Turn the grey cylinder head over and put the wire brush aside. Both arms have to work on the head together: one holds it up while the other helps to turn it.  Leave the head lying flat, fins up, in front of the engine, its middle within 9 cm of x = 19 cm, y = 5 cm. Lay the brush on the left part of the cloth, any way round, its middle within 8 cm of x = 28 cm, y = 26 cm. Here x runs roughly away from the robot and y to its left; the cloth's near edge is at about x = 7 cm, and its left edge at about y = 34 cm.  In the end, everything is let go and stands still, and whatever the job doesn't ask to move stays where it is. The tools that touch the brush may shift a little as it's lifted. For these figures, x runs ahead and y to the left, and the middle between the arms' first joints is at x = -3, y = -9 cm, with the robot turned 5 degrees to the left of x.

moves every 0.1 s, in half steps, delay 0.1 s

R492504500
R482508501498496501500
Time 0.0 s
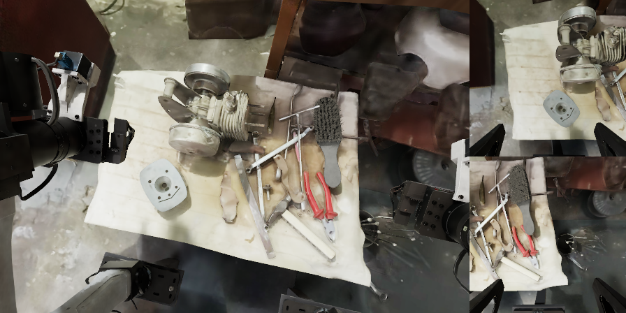C573 R581614265509590543597502476095 L446610296509587548598500481094

R457520501498492501500
R438526502498490501500
R426528501498488501500
R426524501499490498500
R430526502501492498500
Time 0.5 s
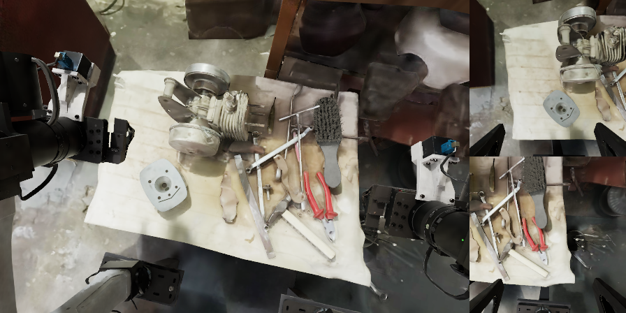C573 R568621265503592538599502487095 L446610296509587548598500481094

R430528502501492498500
R430528502501492498500
R429528504503492497500
R453518504
R453518504504496499500
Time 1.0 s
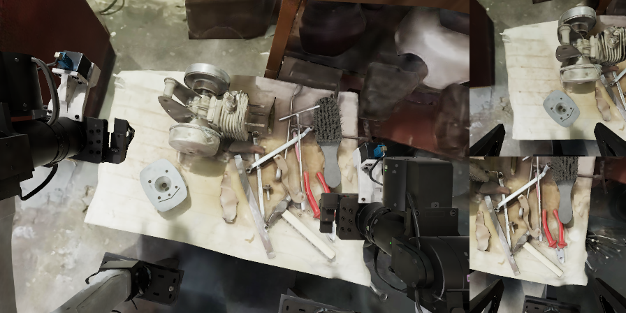C573 R552629264499594535600501499095 L446610296509587548598500481094

R445518504504494499500
R430526502503488497500
R449518501504492499500
R452518504504494499500
R444518507504492499500
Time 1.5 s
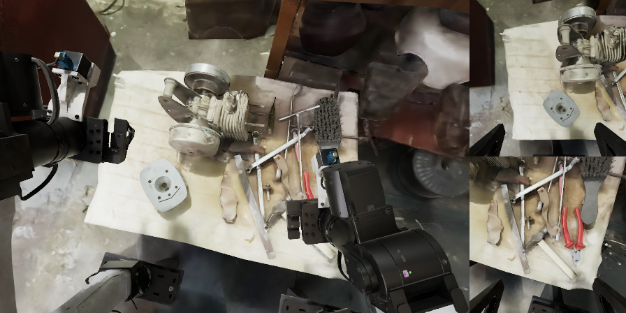C573 R541633264497594534600500507095 L446610296509587548598500481094

R427528505501486498500
R446524506499492498500
R448526507499494498500
R440524508501492498500
R424530503499486496500
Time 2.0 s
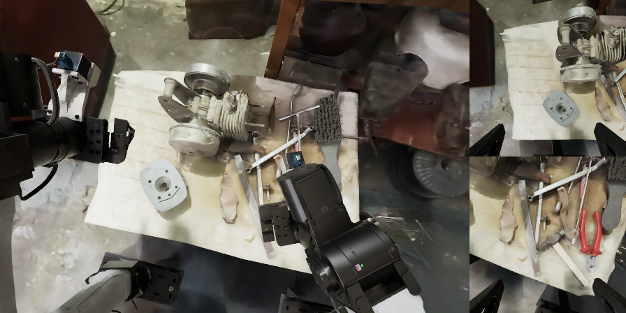C573 R527638263494594532598500518095 L446610296509587548598500481094

R443524505499490498500
R446524506499492498500
R439522506502492499500
R422528504501488498500
R439520506501490498500
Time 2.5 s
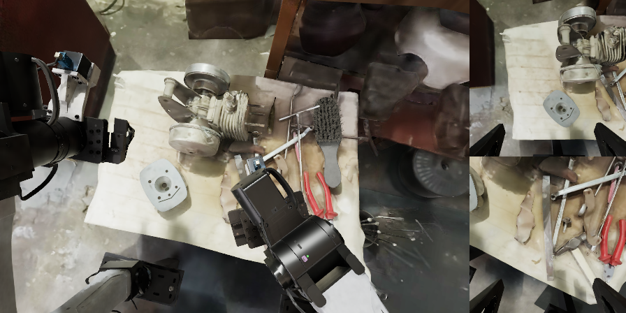C573 R513644262492596528596499530095 L446610296509587548598500481094

R440516509502492499500
R435512511504490501500
R419516513502488501500
R434510509502490501500
R435512511502492501500
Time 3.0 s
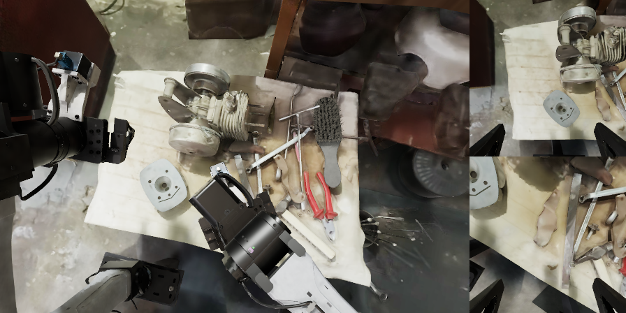C573 R500650262492597525592498539095 L446610296509587548598500481094

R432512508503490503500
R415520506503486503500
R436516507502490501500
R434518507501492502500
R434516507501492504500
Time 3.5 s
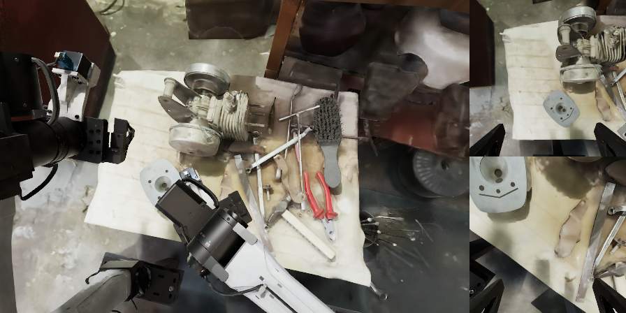C573 R489655261491597523589497546095 L446610296509587548598500481094

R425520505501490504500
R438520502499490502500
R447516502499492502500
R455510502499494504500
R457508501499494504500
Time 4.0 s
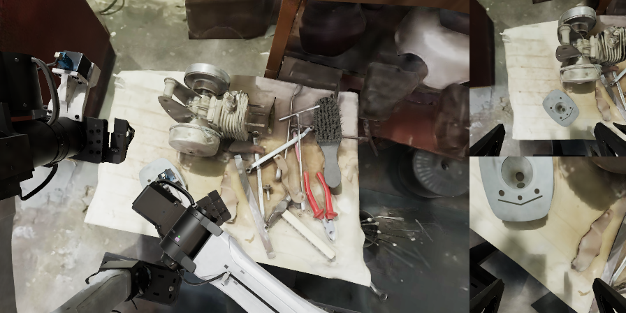C573 R478660262490597521586497551095 L446610296509587548598500481094

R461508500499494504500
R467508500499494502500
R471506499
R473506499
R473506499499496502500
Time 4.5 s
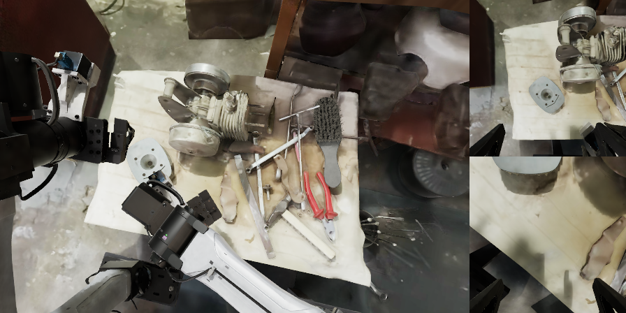C573 R474662262490597520585498553095 L446610296509587548598500481094

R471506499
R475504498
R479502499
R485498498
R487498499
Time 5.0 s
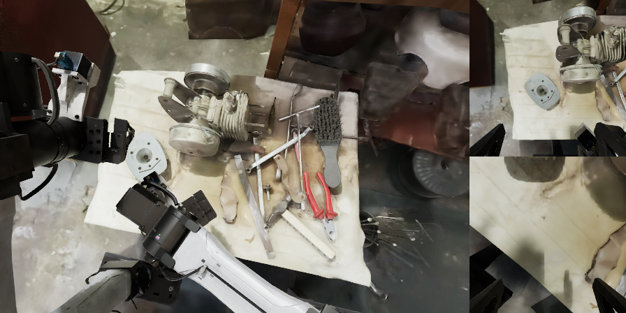C573 R472663262490597520584498554095 L446610296509587548598500481094

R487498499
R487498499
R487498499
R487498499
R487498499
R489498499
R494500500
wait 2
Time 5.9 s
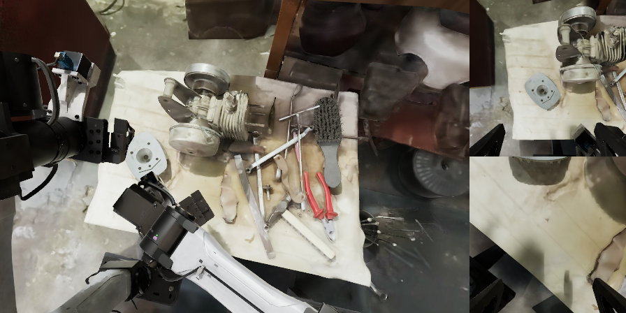C573 R470663262488597520584499554095 L446610296509587548598500481094

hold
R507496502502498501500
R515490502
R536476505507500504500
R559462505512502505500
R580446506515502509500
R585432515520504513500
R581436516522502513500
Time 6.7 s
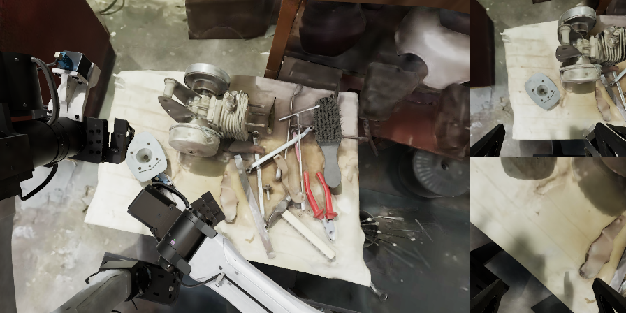C573 R479658262485596524585500552095 L446610296509587548598500481094

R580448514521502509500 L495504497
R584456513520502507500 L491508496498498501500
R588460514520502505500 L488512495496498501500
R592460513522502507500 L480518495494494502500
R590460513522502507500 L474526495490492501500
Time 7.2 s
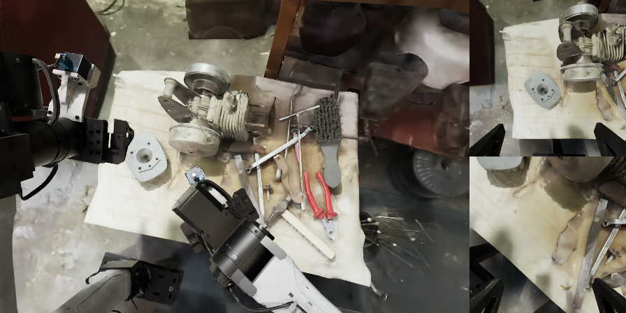C573 R495650264480592534587501549095 L445612296508588547598500483094

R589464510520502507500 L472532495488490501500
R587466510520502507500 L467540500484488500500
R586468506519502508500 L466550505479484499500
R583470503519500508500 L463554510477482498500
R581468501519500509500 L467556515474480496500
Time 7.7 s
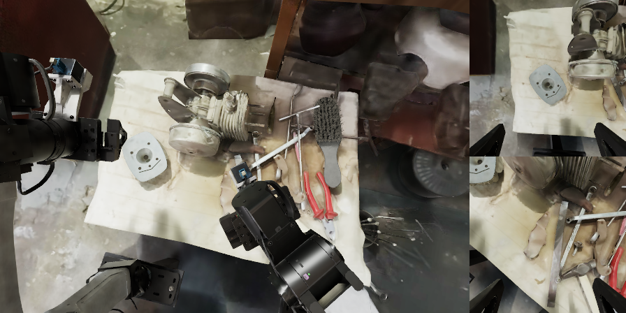C573 R514642267478586545591500542095 L439619297506592539600498491094

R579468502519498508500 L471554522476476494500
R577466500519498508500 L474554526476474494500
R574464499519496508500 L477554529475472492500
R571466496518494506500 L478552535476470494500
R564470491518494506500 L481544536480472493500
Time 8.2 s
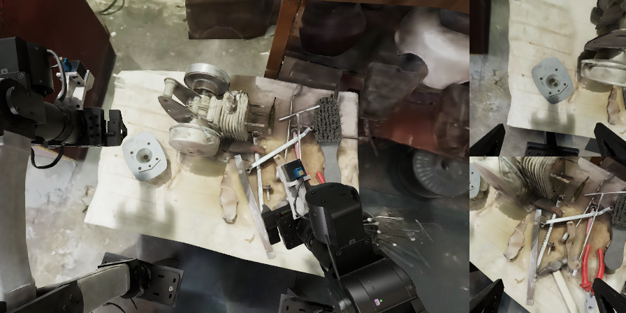C573 R532634269477579557593501536095 L434631302505597523600493505094

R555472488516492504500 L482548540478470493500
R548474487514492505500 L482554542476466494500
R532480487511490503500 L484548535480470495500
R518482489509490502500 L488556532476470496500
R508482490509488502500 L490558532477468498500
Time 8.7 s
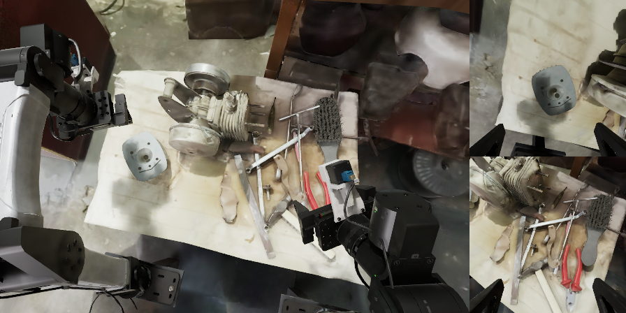C573 R543630269476574563594501534095 L432643311507599509597491522094

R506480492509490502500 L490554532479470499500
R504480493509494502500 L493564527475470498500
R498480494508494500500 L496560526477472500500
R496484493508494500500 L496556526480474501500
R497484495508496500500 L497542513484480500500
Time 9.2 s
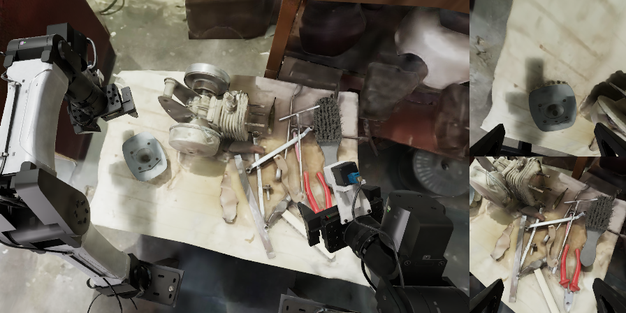C573 R544629269474574562593502536095 L430656319508600497592494539094

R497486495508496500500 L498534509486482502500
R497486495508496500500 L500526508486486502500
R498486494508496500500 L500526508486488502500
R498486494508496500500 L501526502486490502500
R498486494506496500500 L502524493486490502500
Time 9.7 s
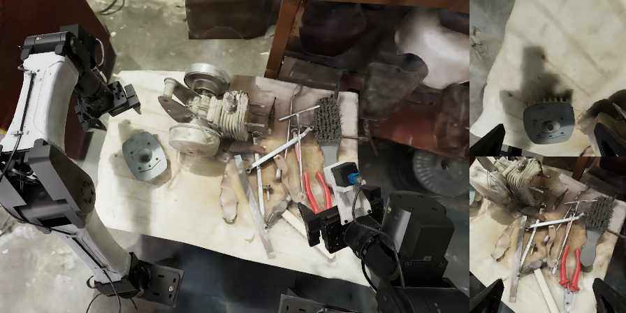C573 R544629268474574563593502537095 L430662322508599493588496547094

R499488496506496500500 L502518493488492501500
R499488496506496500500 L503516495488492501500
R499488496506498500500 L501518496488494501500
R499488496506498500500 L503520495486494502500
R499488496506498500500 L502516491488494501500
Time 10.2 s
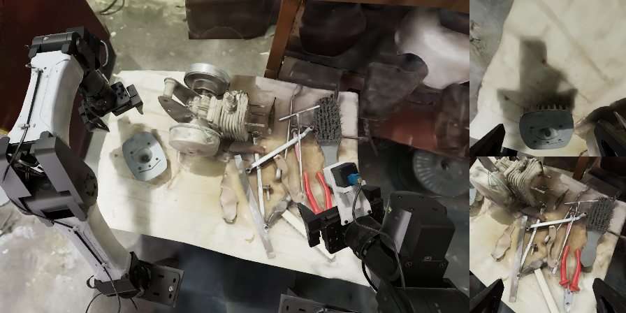C573 R544629268474574562593502537095 L430665323509599490586497551094

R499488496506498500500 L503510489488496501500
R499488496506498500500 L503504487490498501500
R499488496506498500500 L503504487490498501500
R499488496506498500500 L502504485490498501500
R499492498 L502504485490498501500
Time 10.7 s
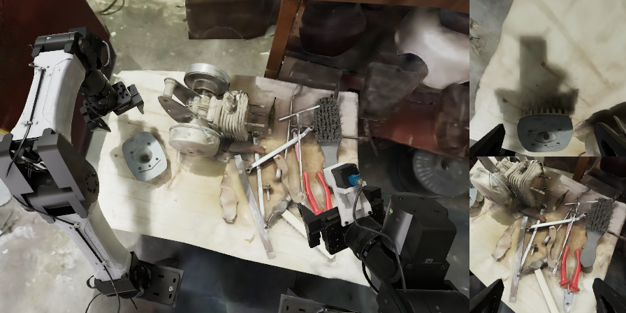C573 R544628268473572564593501537095 L430666324509599490586498552094

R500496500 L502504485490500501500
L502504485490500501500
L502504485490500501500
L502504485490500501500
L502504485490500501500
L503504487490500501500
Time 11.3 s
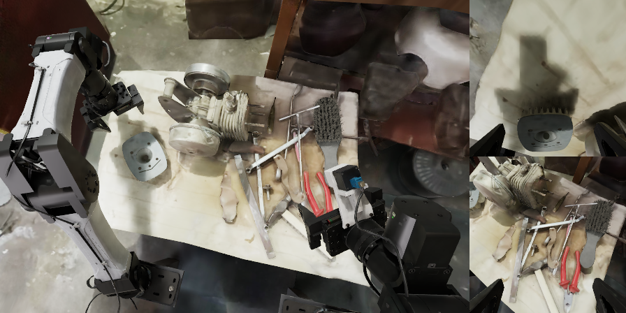C573 R544627268473572564593501538095 L430666323509599489586498552094

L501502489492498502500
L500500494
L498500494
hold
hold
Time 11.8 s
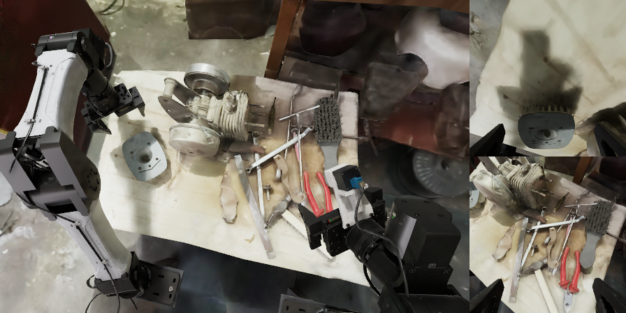C573 R544627268473572564593501538095 L430666322508599486585500552094

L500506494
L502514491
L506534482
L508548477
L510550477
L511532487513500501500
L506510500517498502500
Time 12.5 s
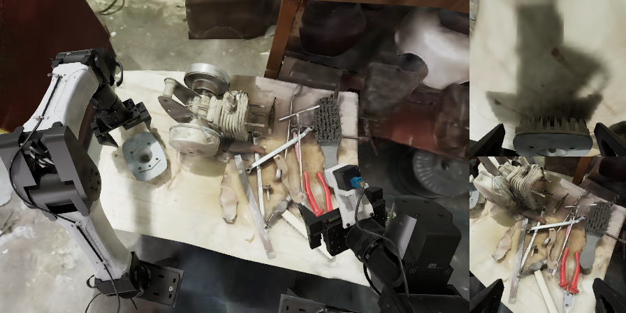C573 R544627268473571564593501538095 L432679315509597477585504552094

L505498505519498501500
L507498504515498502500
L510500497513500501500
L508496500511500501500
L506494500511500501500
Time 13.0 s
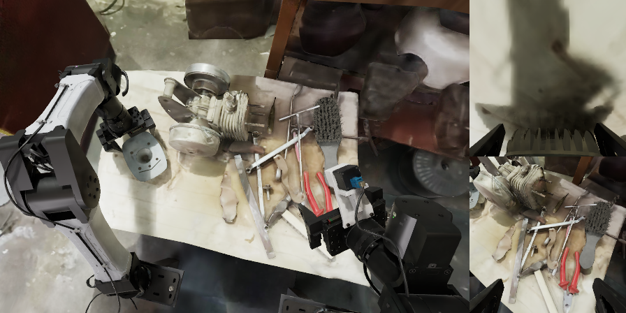C573 R544627268473571564593501538095 L434682313509598481585503552094

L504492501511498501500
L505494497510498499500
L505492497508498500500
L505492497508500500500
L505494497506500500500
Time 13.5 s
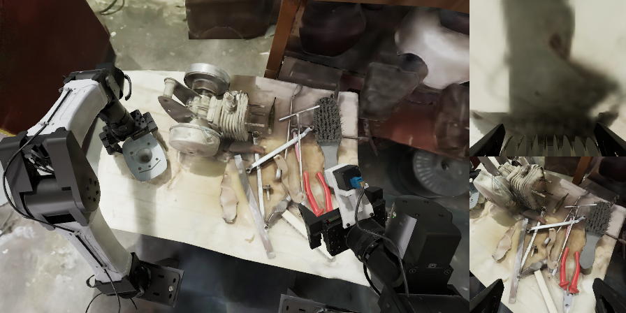C573 R544627268473571564593501538095 L435684313508598483585502552094

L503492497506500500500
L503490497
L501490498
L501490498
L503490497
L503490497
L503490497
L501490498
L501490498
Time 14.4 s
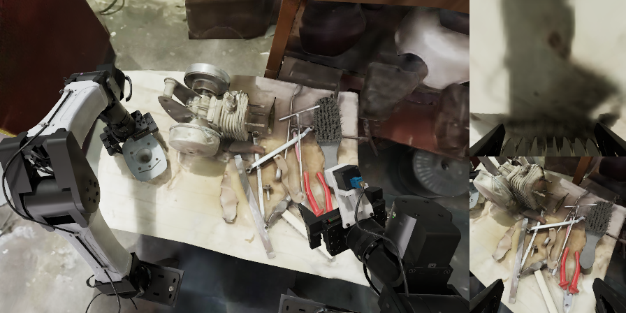C573 R544627268473572564593501538095 L435684313508598484585502552094

L501490498
L503490497
L503490497
L501490498
L501490498
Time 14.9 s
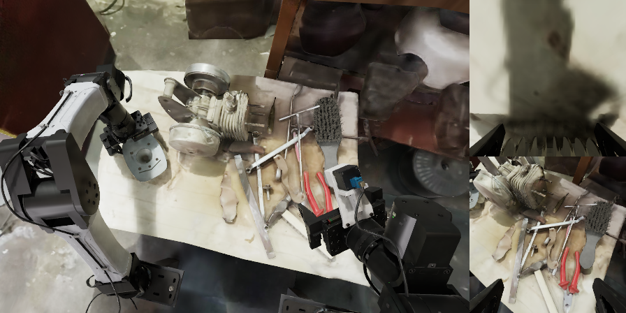C573 R544627268473572564593501538095 L435684313508599485585501552094

L501490498
L501490498
L501490498
L501490498
L502492499
L501496498
hold
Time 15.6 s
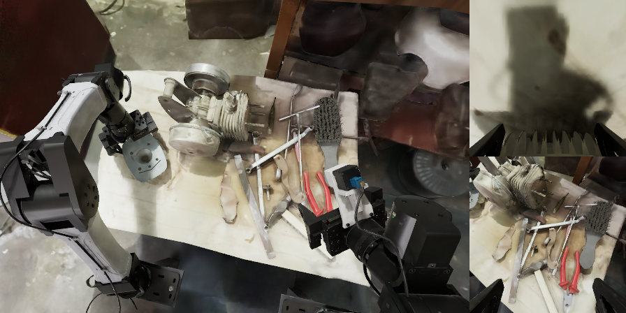C573 R544627268473572564593501538095 L435682313508599486585501553095

L501504498
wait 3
L502502499499500498460
L501502498499500498460
L499502498500500500460
L499502498500500500460
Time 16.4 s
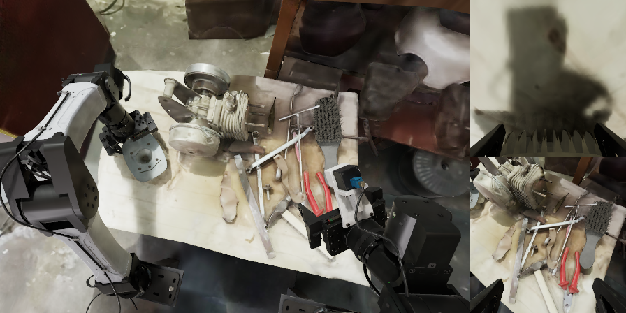C573 R544627268473572564593501538095 L435682313508599486585501553094

L500502500500500500460
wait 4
L499496498
L498492499
R496500499499500502500 L495472495
R493500498497500505500 L491454490
R486502493493500514500 L492428479500500494490
R477502492489500521500 L496402470504500491490
R479502491489500520500 L497408474504500491490
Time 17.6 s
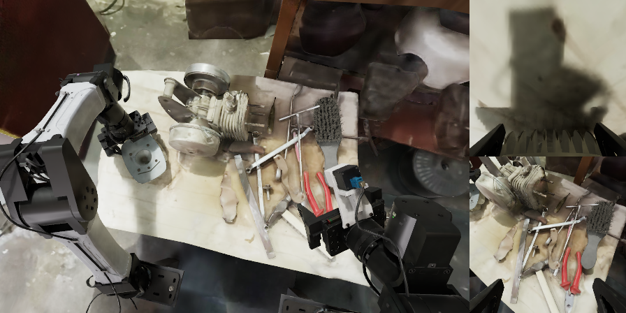C573 R543627268470571564592505538095 L434678310508599485585501552094

R475504490486502524500 L505406465506498484490
R472504489483502529500 L517410456507498480490
R470504489481502532500 L521418453504500476490
R468504488480502534500 L530418440507498471490
R465502486479502537500 L538424432506498467490
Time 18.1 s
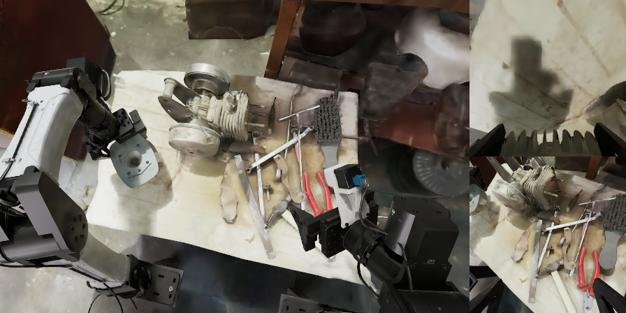C573 R538628266460570559591521536095 L435663305515599492584491553094

R467500486478502535500 L542432431508498467490
R467500486477504537500 L549430433511498464490
R465498486475504540500 L555430436515496461490
R467496486477504537500 L554436445515496461490
R465496486475504540500 L560436447518494458490
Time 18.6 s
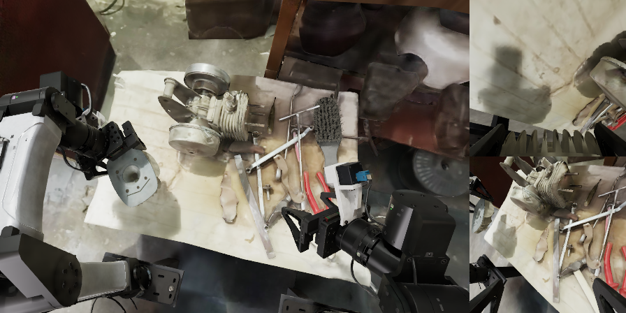C573 R533627265447566553585543531095 L441652292530595500581474553094

R465496486472504543500 L567436449523494455490
R470498489474504536500 L562446459520494459490
R470496489473504538500 L570444467526494456490
R468492490472504543500 L576444476528492451490
R466490490469506547500 L583446484533490444490
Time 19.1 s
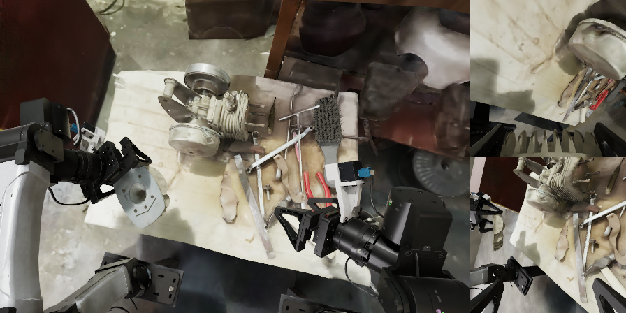C573 R528625263435560547574564521095 L450645281546588512573454551094

R465486493468506552500 L584440497538490440490
R466482497468506552500 L585436517539490436490
R468478498468506552500 L585434531538492434490
R469476502466506552500 L588428545536498433490
R471476501466504552500 L591422555536502431490
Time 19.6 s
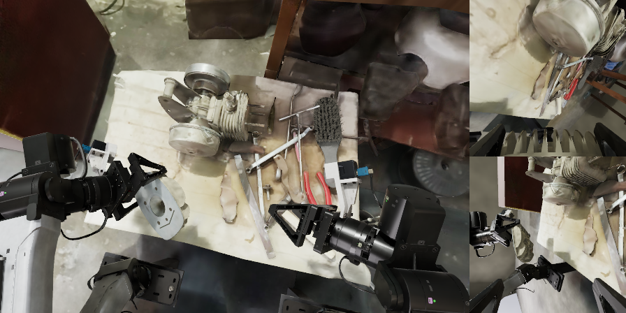C573 R523623262422547541553585503095 L463641278565570529554430546094

R474476503466504552500 L594416560533508427490
R478476504466504552500 L597410561528512426490
R481474505468502550500 L600404558524520427490
R483472505470502549500 L603398552520526428490
R486474504479500537500 L579406539518524442490
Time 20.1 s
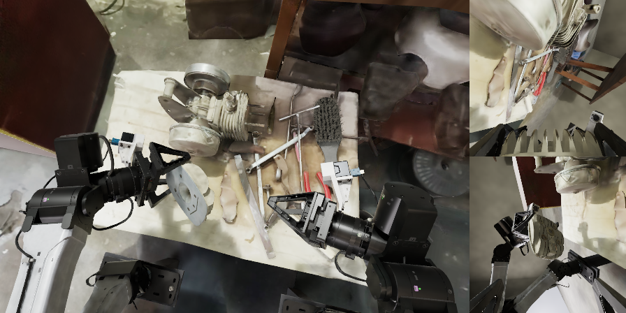C573 R519621262412530537525595482095 L479637285584544530531414540094

R488476501482500534500 L570414529513526449490
R490474501485500531500 L565420520513528453490
R491478498487498530500 L566426516514530457490
R494478500490498523500 L553432507513528463490
R494478500493498520500 L543432505517526469490
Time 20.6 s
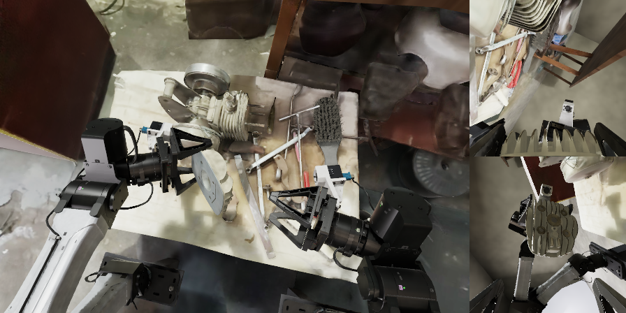C573 R517620262408518535507595470095 L491634289594528522517411542094

R496478499496498516500 L536434503517524471490
R495482497495500514500 L537442499516524473490
R496484499497500513500 L534450495514524476490
R496488499497500511500 L530448496517522479490
R496488501500498508500 L522448498518520481490
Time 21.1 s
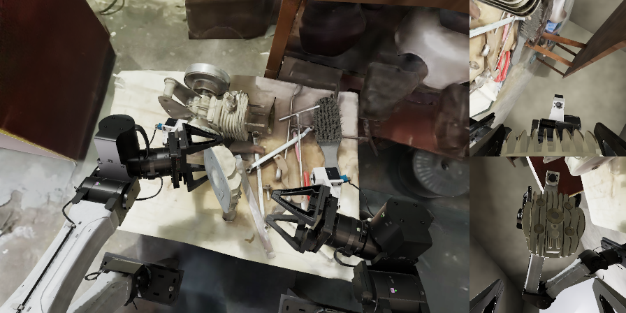C573 R517619262407511535498594465095 L496632290597520516511410543094

R496486501500498508500 L520450497518518483490
R496488499500498508500 L521456494516520483490
R497492497500498506500 L521458492516518483490
R498490499 L517460493517518485490
R498488499 L511458495519514487490
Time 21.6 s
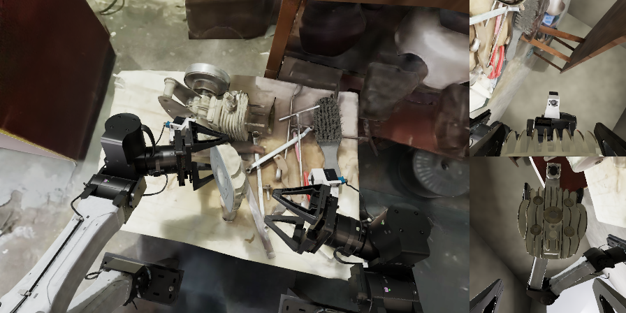C573 R517618262407508535494593464095 L499632290598516512509411544094

R498492499 L507456496520514489490
R498494499 L507458496520514489490
R498496499 L507460496518514489490
R498496499 L507460496518512489490
R498496499 L505460497520512489490
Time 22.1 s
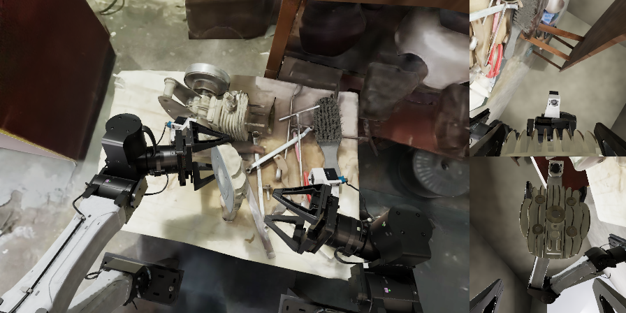C573 R517618262407508535494593464095 L499631290598515512509410543094

R498496499 L505460497520512491490
R498496499 L505460497518512491490
L505460497518512491490
L505460497518512491490
L505460497518512491490
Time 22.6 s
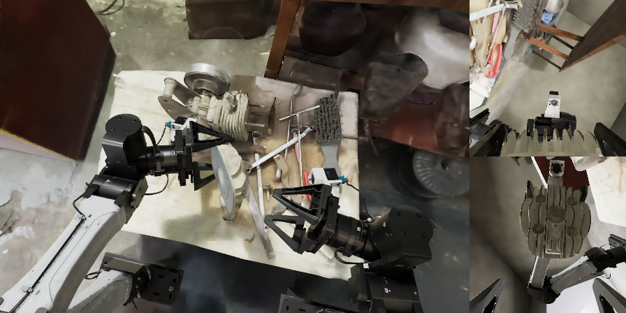C573 R517618262407507535494593464095 L499631290598515512508410543094

L505460497518512491490
L507460496518512491490
L505460497518512491490
L506462498518512491490
L506462498518510491490
